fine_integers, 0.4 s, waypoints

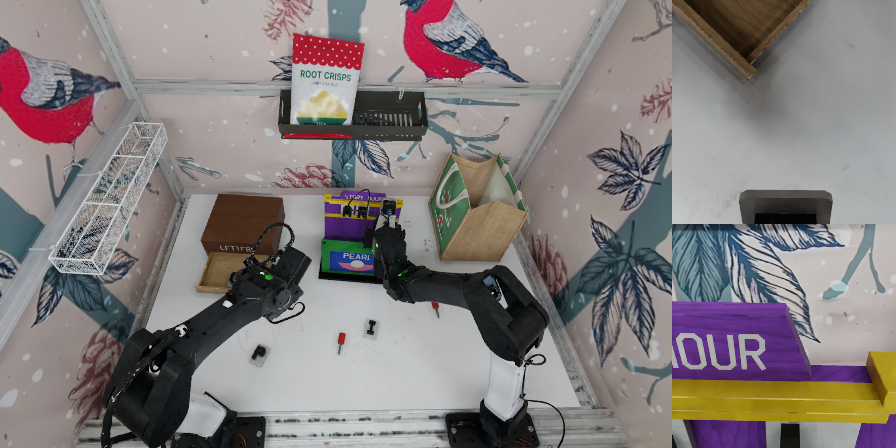R 485 -87 193, 99 -9 -13, -9 -100 1, 13. L 286 187 112, 42 9 -91, 61 -77 20, 23. Camera -128 72 919, 63 -3 -78, -2 -100 2
48483,-8722,19322,23188,-976,20241,1323,28616,18685,11220,28169,10513,6639,2292

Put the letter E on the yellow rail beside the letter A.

48487,-8940,19349,23128,-1117,20162,1291,33306,19682,15163,27239,7124,12235,0
